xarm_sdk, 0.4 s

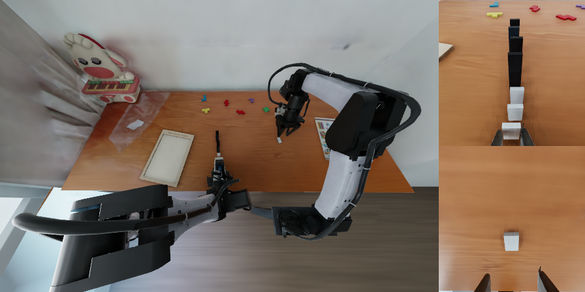R 370 -287 50, -35 -5 -94, 12 -99 0, 37. L 222 25 30, 93 8 -36, 8 -100 -2, 13. Camera 68 15 564, 42 1 -91, 1 -100 -1
right.set_servo_cartesian([369.9, -286.8, 50.3, 179.7, 20.5, 6.6])
right.set_gripper_position(342)
left.set_servo_cartesian([222.1, 24.8, 29.8, -176.9, -68.8, 1.6])
left.set_gripper_position(124)

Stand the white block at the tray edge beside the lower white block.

right.set_servo_cartesian([371.2, -286.7, 50.0, 179.8, 20.4, 7.0])
right.set_gripper_position(337)
left.set_servo_cartesian([222.9, 20.2, 34.7, -176.9, -69.8, 1.8])
left.set_gripper_position(0)
